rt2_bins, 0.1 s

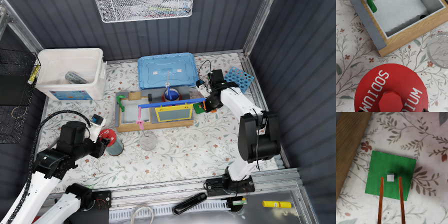R 363 -262 74, 27 11 -96, 41 -91 1, 31. L 208 201 173, 54 -31 -79, -50 -87 0, 49. Camera -91 -49 923, 46 -3 -89, -10 -99 -2

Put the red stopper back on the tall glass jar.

0 127 128 127 128 128 128 172 128 128 133 128 127 128 118
